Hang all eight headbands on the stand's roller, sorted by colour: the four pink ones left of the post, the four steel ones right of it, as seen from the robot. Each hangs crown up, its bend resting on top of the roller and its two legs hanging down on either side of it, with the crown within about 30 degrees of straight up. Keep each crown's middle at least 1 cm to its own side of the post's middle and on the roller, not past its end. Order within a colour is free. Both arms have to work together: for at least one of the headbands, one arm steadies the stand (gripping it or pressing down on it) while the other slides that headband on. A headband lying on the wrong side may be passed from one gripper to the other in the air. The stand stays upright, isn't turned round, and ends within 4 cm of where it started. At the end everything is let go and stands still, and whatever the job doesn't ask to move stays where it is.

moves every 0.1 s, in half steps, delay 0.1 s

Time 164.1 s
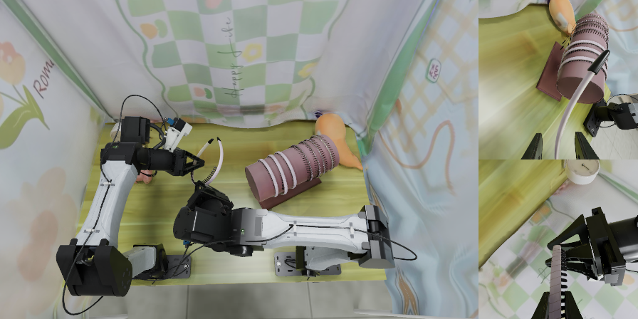C563 R472674318464544582431428508015 L471683338580556521558437448031

R507496498495506506490 L425458501510486519500
R508486497491510513490 L411458505514478533500
R511462494480524536490 L394460504517462551528
R514446493473534553490 L381460500515448563528
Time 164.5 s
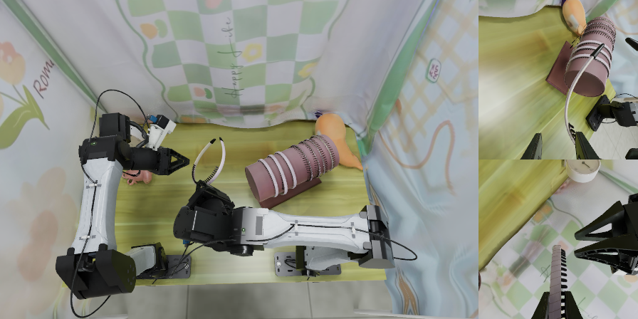C563 R474672318466545582433427513015 L460677337572564528568444454039

R516436490466546571490 L369452487513432567513
R519434487462550581490 L359450479510420564500
R525438487461556585490 L387466481505432546500
R529444488461558588490 L417482486499448531500
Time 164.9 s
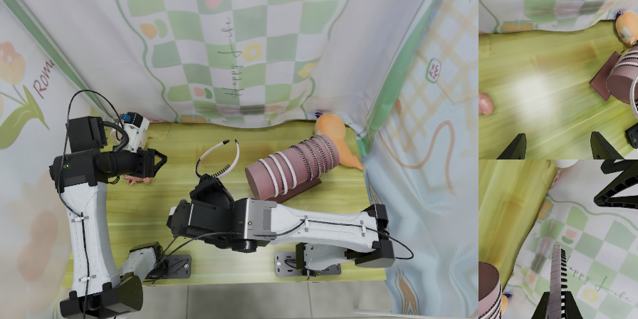C563 R478660316470549582463415537015 L442667334537576553593475472059

R527476487463560589490 L449500495494468516500
R527506487463562589490 L469506499493478508500
R529550488462564586490 L479502500497486503500
R530576489464566588490 L485500503497488500500
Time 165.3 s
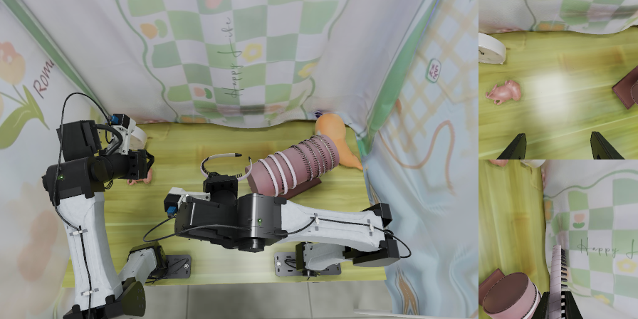C563 R482655315473552581513419557015 L436666333521579557598484486059

R539602489467566585490 L487500502498490499500
R539608489467566585490 L490500502498492499500
R545610491469568585490 L492500501498494499500
R548612491469568585490 L496500502
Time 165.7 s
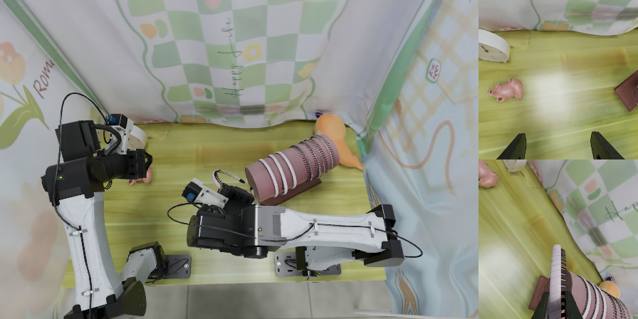C563 R488670314477556580561445556015 L435666333519580557598484489059

R535578493480550560490
R522542496488530535490
R510518498494514519490
R510516498499506507490
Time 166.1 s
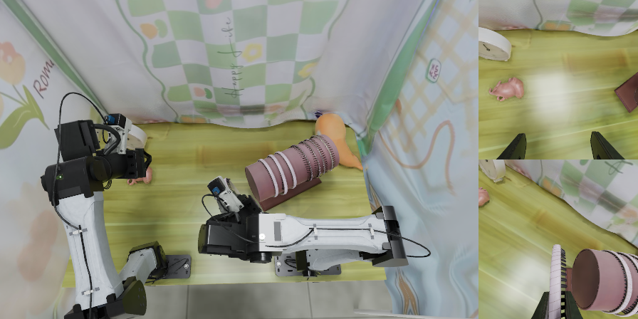C563 R492679313479557579586472543015 L434666333519580557598484490059

R510518498
R510518498
R506512500
R503504500
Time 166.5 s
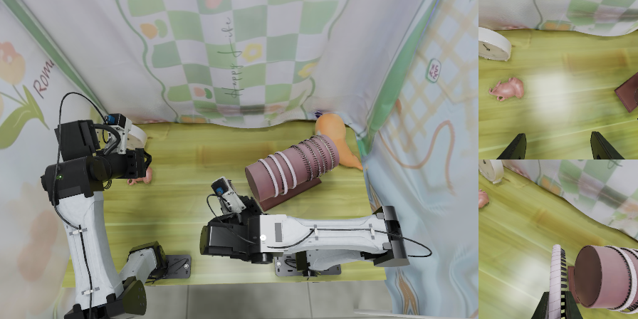C563 R493681313480557579587474541015 L434666333519580557598484490059

hold
hold
hold
hold
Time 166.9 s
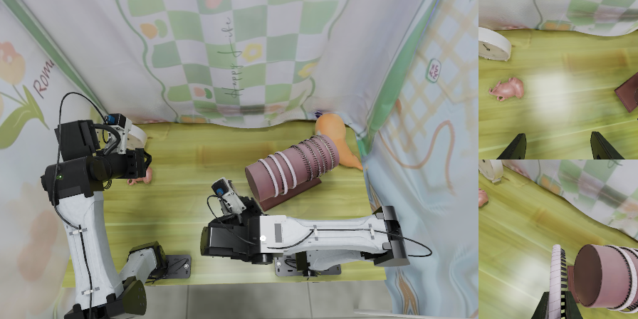C563 R494681313480557579587474541015 L434666333519580557598484490059

hold
hold
R491540519505500488490
R483578535510500477490
R489600543513500461490
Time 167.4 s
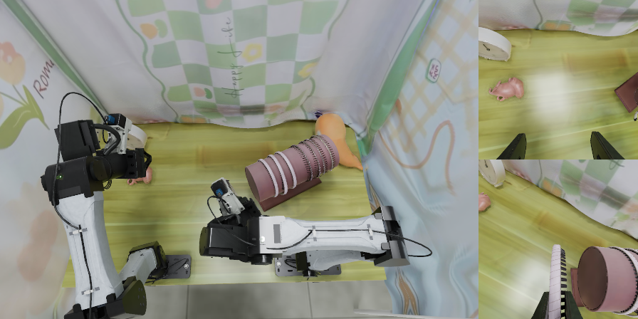C563 R491684314479555580588475540015 L434666333519580557598484490059

R498600546514500454490
R517568541510498464490
R535540539508498472490
R544508532504498483490
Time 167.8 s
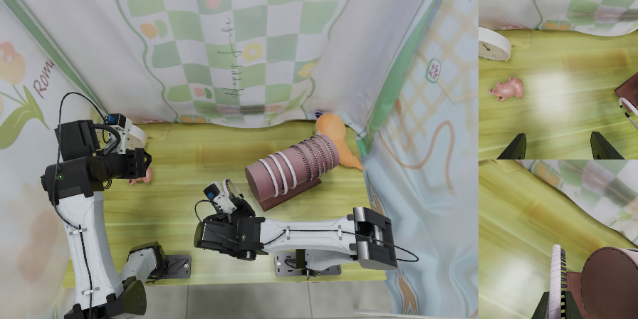C563 R491699320488553584583460538015 L434666333519580557598484490059

R545486528502498489490
R531460519501496490490
R518446513499496492490
R508434509498496493490
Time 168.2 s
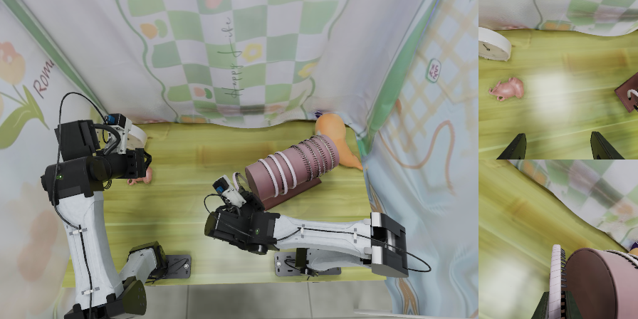C563 R498697324491552585581454536015 L434666333519580557598484490059

R498414509
R498426509
R501440508
R514460512496498505490
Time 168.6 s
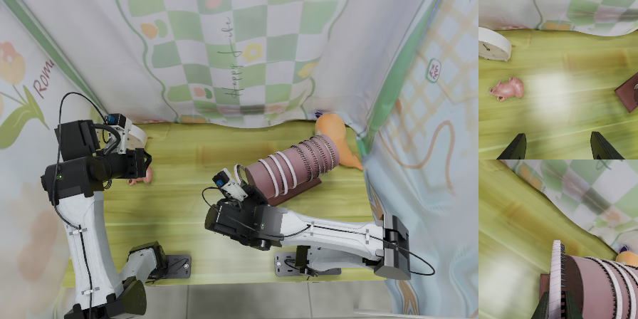C563 R499688325491552585580453537015 L434666333519580557598484490059

R524470518495498509490
R534476522491498519490
R540488521488496524490
R541506517481494528490
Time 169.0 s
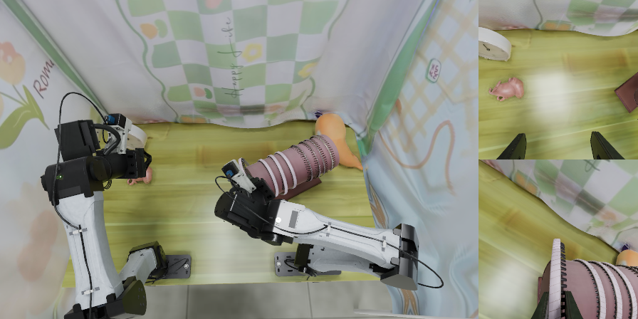C563 R504683328488553584585463536015 L434666333519580557598484490059

R532516512477490533490
R522524505474488536490
R510530501474484539490
R498532496478482531490
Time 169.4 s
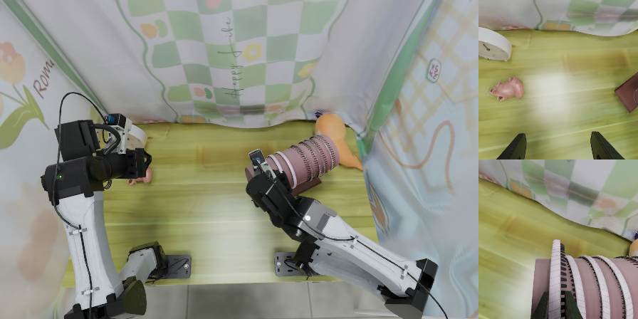C563 R513684332480556580593484534015 L434666333519580557598484490059

R487532491482480524490
R479520490488480514490
R479510490491482508490
R481504494493486505490
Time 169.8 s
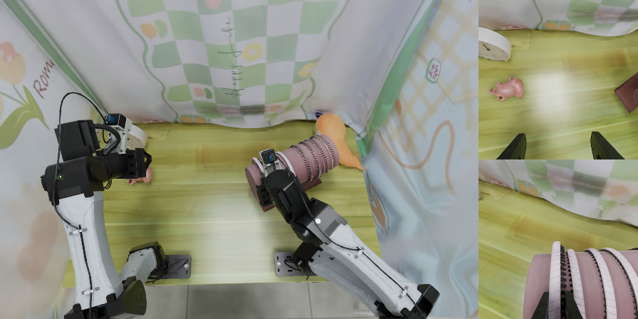C563 R515687332471558576593498537015 L434666333519580557598484490059

R485502495496490505490
R487500497497492503490
R489500498497492503490
R491500498499494502490
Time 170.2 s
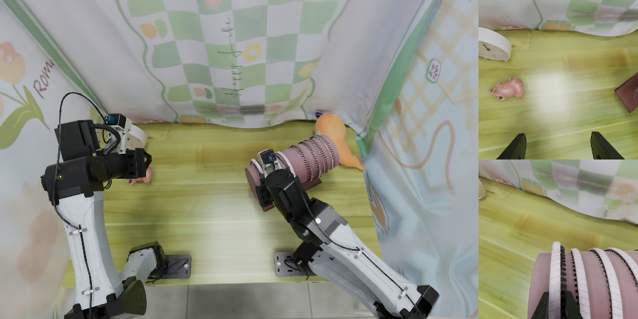C563 R514687331468558575592500540015 L434666333519580557598484490059

R493500499
R496500499
hold
hold
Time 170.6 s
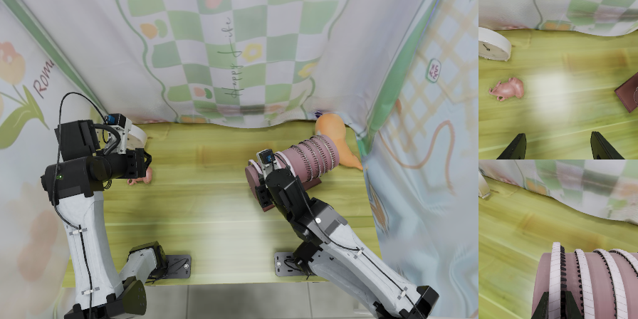C563 R513687331466559574591500542015 L434666333519580557598484490059

hold
R501496498500500500514
R501494496500500500511
R510476482500500500509
R520458470
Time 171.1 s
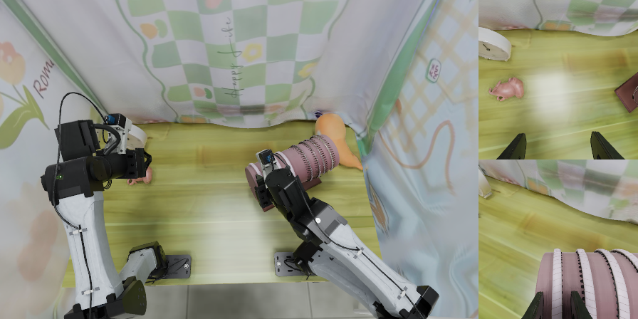C563 R513688331466560573591500542026 L434666333519580557598484490059

R542422452503502503534
R560394443508504507534
R575388435511506509516
R580396432509506508500
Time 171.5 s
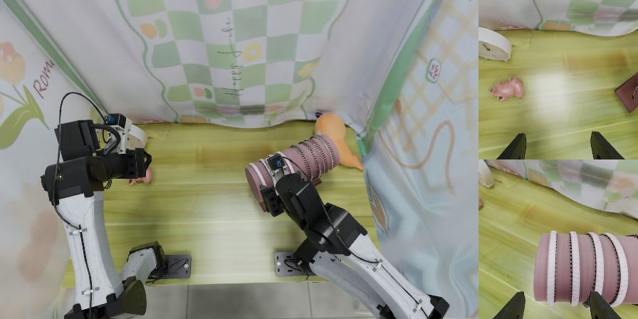C563 R520679322466562570590499544059 L434666333519580557598484490059

R555436455506506505500
R527460481506504505500
R514486496503504503500
R511490496
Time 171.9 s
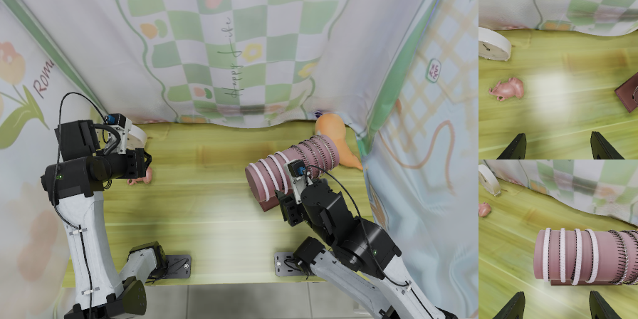C563 R527670315465559572590500544059 L434666333519580557598484490059

R508490494
R507490495
R508490497
R505492497
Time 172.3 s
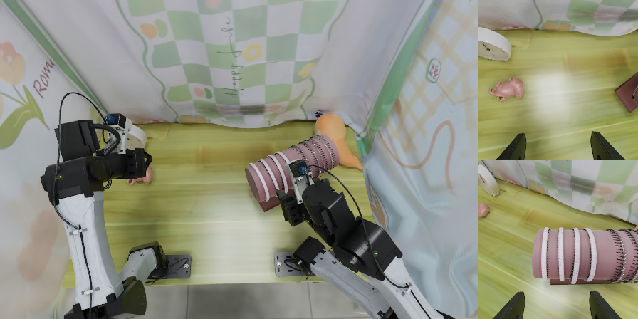C563 R528669315465559573590501543059 L434666333519580557598484490059

R504496498
hold
hold
hold
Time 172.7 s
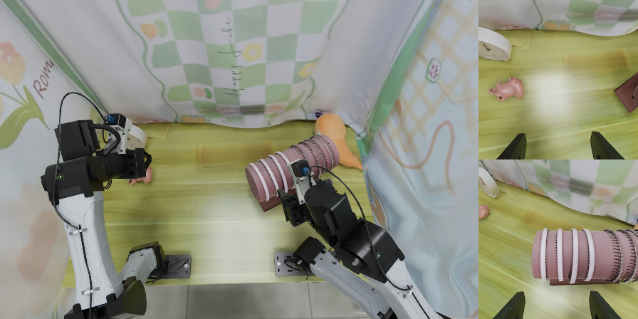C563 R529669314465559573591501542059 L434666333519580557598484490059

hold
hold
hold
hold
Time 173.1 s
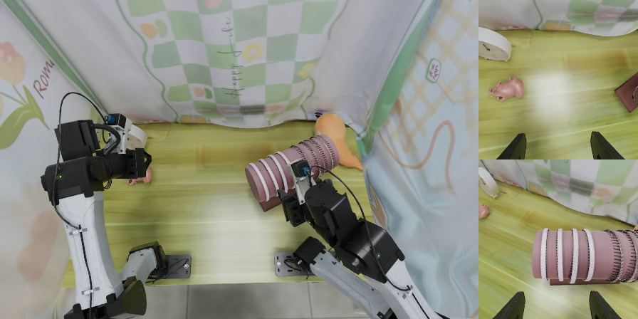C563 R529669314465559573590501543059 L434666333519580557598484490059

hold
hold
hold
hold
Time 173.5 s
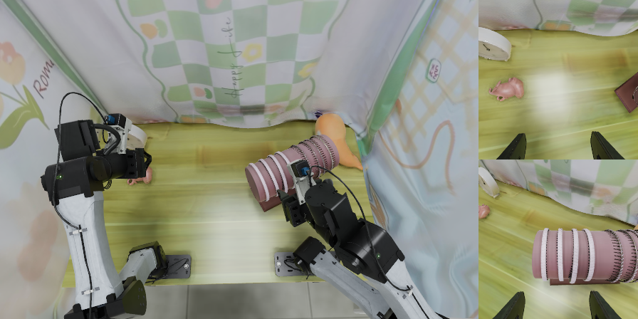C563 R529669314465559573590501543059 L434666333519580557598484490059

hold
hold
hold
hold
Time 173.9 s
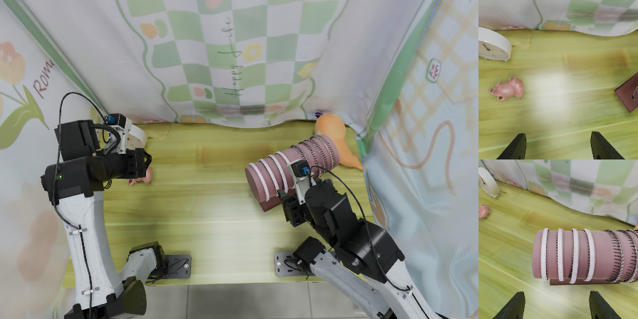C563 R529669314465559573590501543059 L434666333519580557598484490059

done
